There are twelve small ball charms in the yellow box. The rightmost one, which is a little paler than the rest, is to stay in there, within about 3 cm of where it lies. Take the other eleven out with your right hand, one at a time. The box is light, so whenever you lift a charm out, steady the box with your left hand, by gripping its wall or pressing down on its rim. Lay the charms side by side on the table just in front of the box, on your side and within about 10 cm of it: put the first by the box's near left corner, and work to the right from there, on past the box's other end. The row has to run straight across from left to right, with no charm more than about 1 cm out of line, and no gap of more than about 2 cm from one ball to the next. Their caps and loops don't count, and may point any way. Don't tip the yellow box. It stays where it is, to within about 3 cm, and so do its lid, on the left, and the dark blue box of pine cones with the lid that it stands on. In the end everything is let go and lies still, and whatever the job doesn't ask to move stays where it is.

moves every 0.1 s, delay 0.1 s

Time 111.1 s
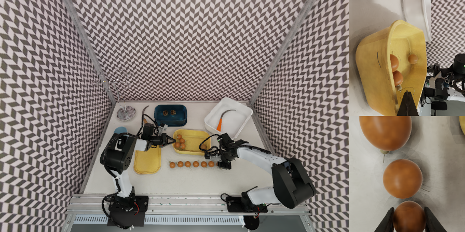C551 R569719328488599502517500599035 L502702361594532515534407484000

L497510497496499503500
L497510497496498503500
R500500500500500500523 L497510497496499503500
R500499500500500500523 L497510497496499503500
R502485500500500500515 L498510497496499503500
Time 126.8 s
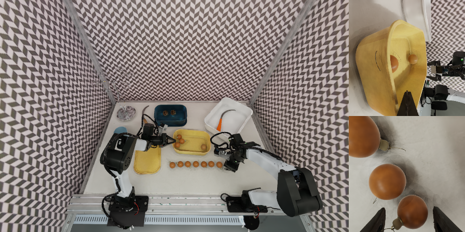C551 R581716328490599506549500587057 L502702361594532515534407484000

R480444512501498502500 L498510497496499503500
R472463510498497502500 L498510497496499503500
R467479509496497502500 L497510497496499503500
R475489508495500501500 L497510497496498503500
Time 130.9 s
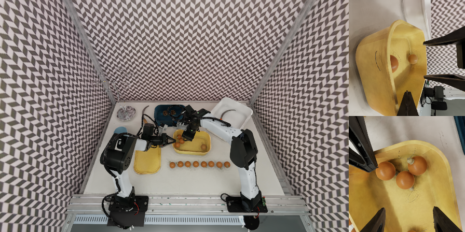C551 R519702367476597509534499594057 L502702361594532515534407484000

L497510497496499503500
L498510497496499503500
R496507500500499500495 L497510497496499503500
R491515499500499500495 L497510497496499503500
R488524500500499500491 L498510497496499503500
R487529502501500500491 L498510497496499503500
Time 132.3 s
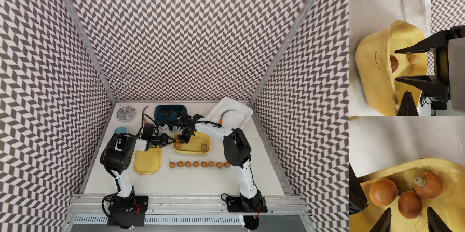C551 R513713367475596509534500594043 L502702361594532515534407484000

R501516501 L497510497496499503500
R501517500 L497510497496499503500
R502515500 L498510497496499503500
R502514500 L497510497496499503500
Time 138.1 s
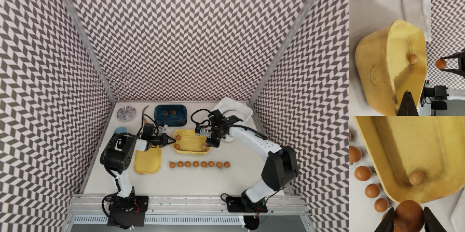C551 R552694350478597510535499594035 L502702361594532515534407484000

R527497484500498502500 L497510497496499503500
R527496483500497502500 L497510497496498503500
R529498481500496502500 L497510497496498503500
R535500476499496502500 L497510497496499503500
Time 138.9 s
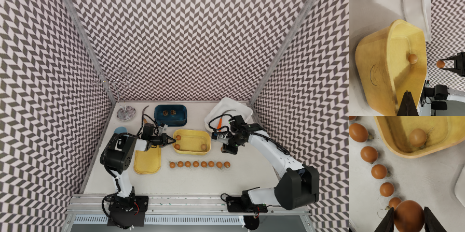C551 R573693341477597511536497593035 L502702361594532515534407484000

R527500479498496502500 L497510497496499503500
R524503478498495502500 L497510497496499503500
R525506477498494502500 L497510497496499503500
R532510473498496502500 L498510497496498503500
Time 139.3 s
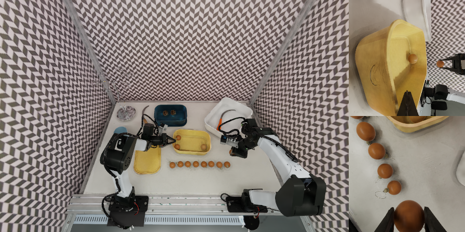C551 R584694336478597512537497593035 L502702361594532515534407484000

R523506479498495502500 L497510497496498503500
R513516483499494502500 L497510497496498503500
R507528486499494503500 L497510497496499503500
R508537486499496503500 L497510497496499503500
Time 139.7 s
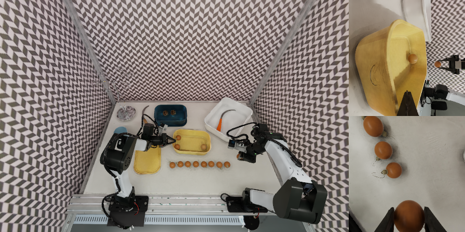C551 R593698331478597510536498593035 L502702361594532515534407484000

R507525493501497502500 L497510497496499503500
R500520502503497502500 L497510497496498503500
R495519506503497502500 L498510497496499503500
R492523504501498502500 L497510497496499503500
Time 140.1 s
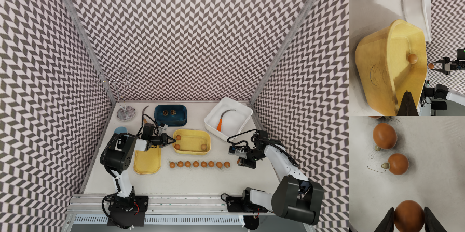C551 R596706327478597509535500594035 L502702361594532515534407484000

R492522503 L497510497496498503500
R492515504 L497510497496498503500
R494512503 L497510497496499503500
R494510502 L497510497496499503500
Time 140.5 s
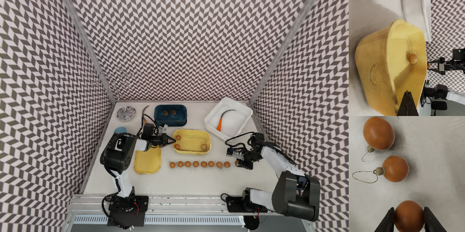C551 R595712328478597509533499594035 L502702361594532515534407484000

R493512500 L497510497496498503500
R492512499 L497510497496498503500
R492512499 L497510497496498503500
R493511499 L497510497496499503500
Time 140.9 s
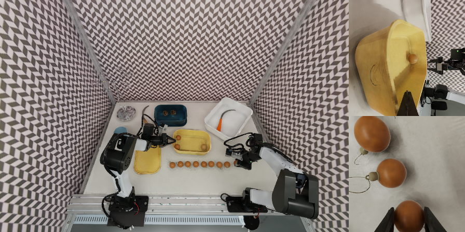C551 R594715329478597511533497594035 L502702361594532515534407484000

R494509499 L497510498496499503500
R494506498 L497510497496498503500
R495504497 L497510497496498503500
R495503496498500502500 L497510497496498503500
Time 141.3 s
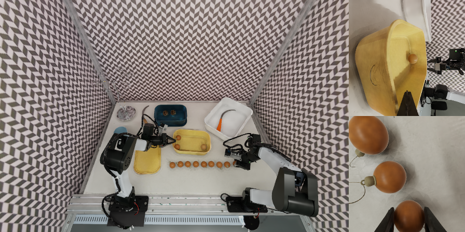C551 R594717330478597511533497594035 L502702361594532515534407484000

R495503496498500503500 L497510497496499503500
R495503495498500503500 L497510497496499503500
R495503496498500502500 L497510497496498503500
R496502497 L497510497496498503500
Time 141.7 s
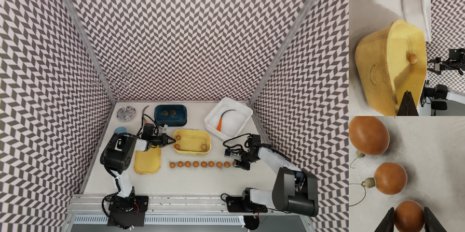C551 R593718329477597510533498594035 L502702361594532515534407484000

R497501499 L497510497496499503500
L497510497496499503500
L498510497496499503500
L497510497496498503500
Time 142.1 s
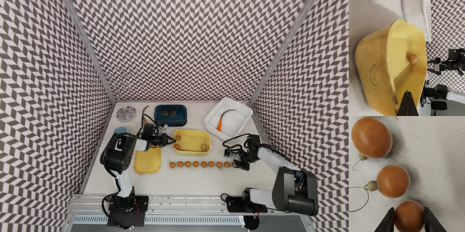C551 R592718329476597510533499594035 L502702361594532515534407484000

L497510497496498503500
L497510497496498503500
R500500500500500500523 L497510497496499503500
R501499500500500500523 L497510497496499503500
R504486498500500500515 L497510497496499503500
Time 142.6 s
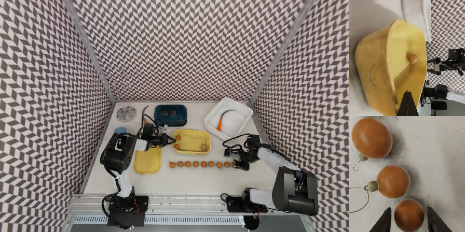C551 R592718329476597510533499594050 L502702361594532515534407484000

R508472497 L498510497496498503500
R506451499502497503500 L497510497496498503500
R502435504504494505500 L497510497496499503500
R485446506503491507500 L497510497496498503500
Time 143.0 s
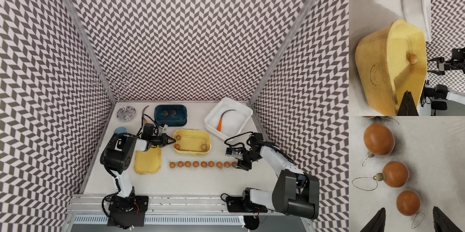C551 R593710330475596510533498594057 L502702361594532515534407484000

R470463505501490508500 L497510497496498503500
R460478504499491508500 L497510497496499503500
R469486504499494506500 L497510497496499503500
R471489511501497505500 L497510497496498503500
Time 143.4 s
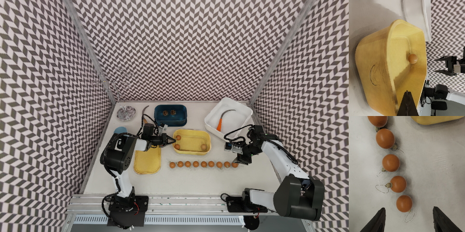C551 R585699332467594510522497597057 L502702361594532515534407484000

R469491516502498505500 L497510498496498503500
R461492522503496506500 L497510497496498503500
R470491522504498505500 L497510497496499503500
R470491524505499506500 L497510497496499503500
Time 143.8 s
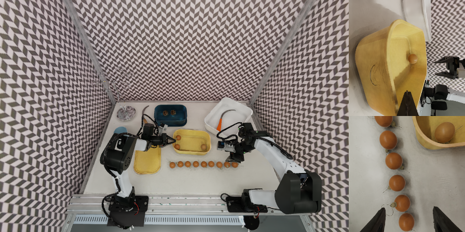C551 R574699334463593505516501599057 L502702361594532515534407484000

R467491525506499506500 L497510498496498503500
R460491528506496507500 L498510497496499503500
R468491525506498506500 L497510497496499503500
R468490526506498507500 L497510497496498503500
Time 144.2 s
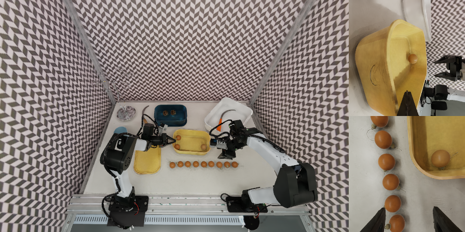C551 R564699339458591504511500599057 L502702361594532515534407484000

R465490526506498507500 L497510497496498503500
R458490529506496508500 L497510497496498503500
R466490525506497506500 L497510497496499503500
R466490525507497507500 L497510497496499503500
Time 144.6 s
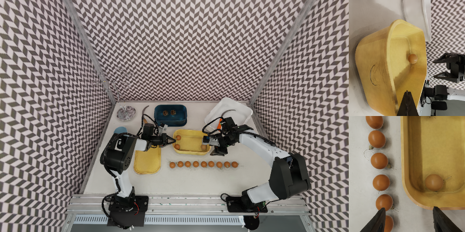C551 R553700344454589504506499600057 L502702361594532515534407484000

R464489526507497507500 L497510497496498503500
R457490529507495508500 L497510497496498503500
R465490525506497507500 L497510497496499503500
R465490525506497507500 L497510497496499503500
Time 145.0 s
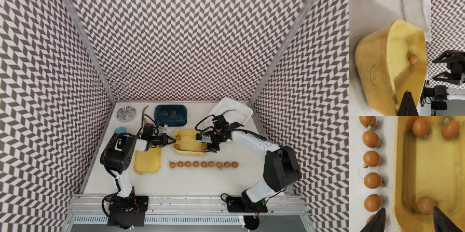C551 R543700349449586503501497600057 L502702361594532515534407484000

R463490525506496508500 L497510497496498503500
R459491527506495508500 L497510498496498503500
R464492523506496508500 L497510498496499503500
R470493519505497507500 L497510497496499503500
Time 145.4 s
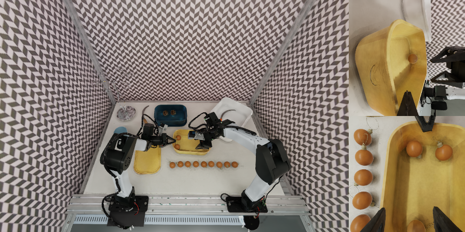C551 R532700353445584502496495600057 L502702361594532515534407484000

R474494517505498506500 L497510497496498503500
R476495517505498506500 L497510497496498503500
R478495516505498506500 L497510497496499503500
R481494515505498505500 L497510497496498503500
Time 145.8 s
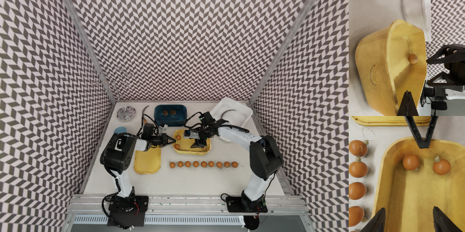C551 R526702356442582501494494600057 L502702361594532515534407484000

R483493514505498505500 L497510497496499503500
R484492514505499505500 L497510498496498503500
R485493513505499505500 L497510497496499503500
R485494513505499504500 L497510497496499503500
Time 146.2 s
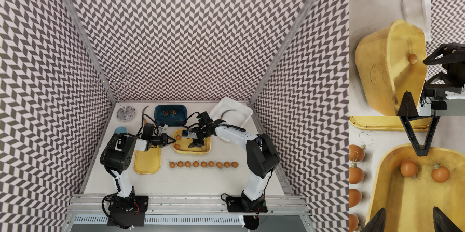C551 R522703357441581501492493599057 L502702361594532515534407484000

R486493512505499504500 L497510497496498503500
R489492512504499504500 L497510497496498503500
R491491511504500504500 L497510497496498503500
R493490511504500503500 L497510498496499503500
